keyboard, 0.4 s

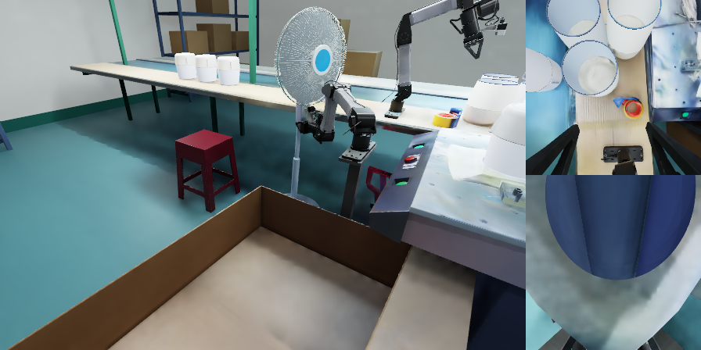R 224 495 1506, -53 1 85, 85 0 53, 52. L 968 111 1327, 38 88 -27, -57 0 -82, 92. Camera 421, 0 49 87, 100 -1 0

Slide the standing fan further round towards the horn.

R> d10 r1 w5 i1 q1 x33
